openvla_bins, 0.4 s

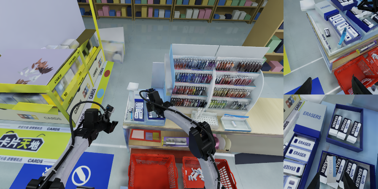R 68 69 966, -15 -6 99, 97 -21 13, 33. L -176 157 812, 40 -7 91, 86 38 -35, 57. Camera 892, 0 -68 -74

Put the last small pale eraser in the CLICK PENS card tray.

129 133 134 127 129 127 90 128 128 128 128 128 128 163
